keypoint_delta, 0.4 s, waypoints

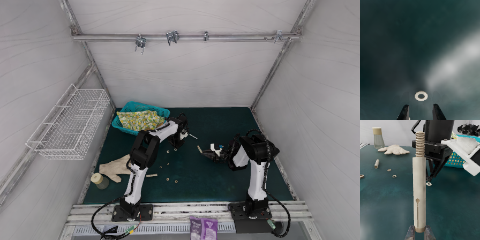R 150 824 432, -99 9 14, 13 -6 99, 10. L -22 850 490, 0 100 1, 72 1 -69, 25. Camera 882, 0 76 65, 100 -1 0

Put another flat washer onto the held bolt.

R500500500501499510499501490 L498521499500499492494500499
